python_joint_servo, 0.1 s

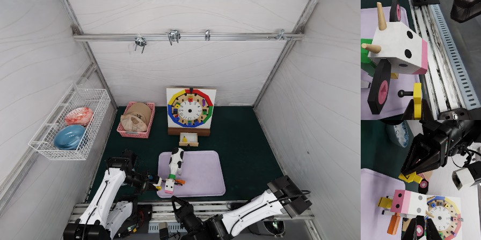R joints 115 91 53 1 70 -49, 16 87 191, 76 60 -24, 25 6 97, 14. L joints -2 54 38 -83 49 103, 77 174 142, -16 -74 -65, -98 19 4, 5. Camera -121 64 881, 64 -1 -77, -2 -100 0
right.servo_j([2.011, 1.593, 0.917, 0.011, 1.221, -0.858])
right.gripper.move(0.014)
left.servo_j([-0.043, 0.948, 0.671, -1.448, 0.854, 1.794])
left.gripper.move(0.005)

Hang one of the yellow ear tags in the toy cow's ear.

left.servo_j([-0.051, 0.964, 0.696, -1.432, 0.862, 1.806])
left.gripper.move(0.000)
